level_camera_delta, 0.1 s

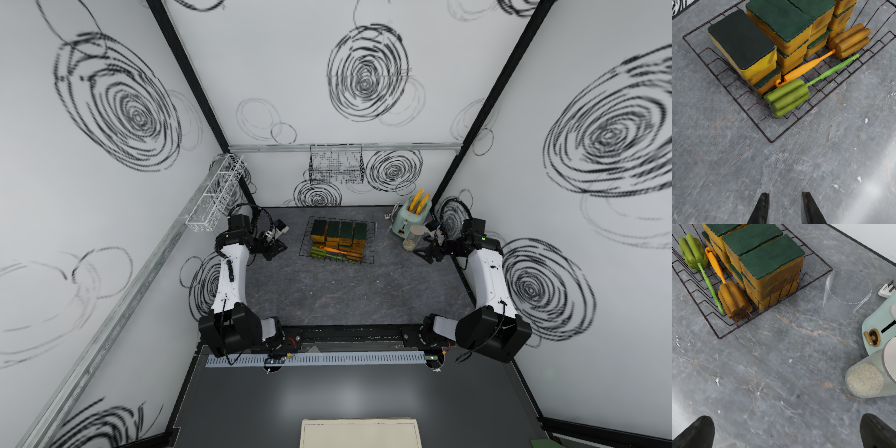R 346 643 421, -55 65 52, 69 1 72, 85. L -217 648 419, 52 72 46, 66 1 -75, 19. Camera 889, 0 77 64, 100 0 0

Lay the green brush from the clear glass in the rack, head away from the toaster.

R500500500 L495497500505495494501
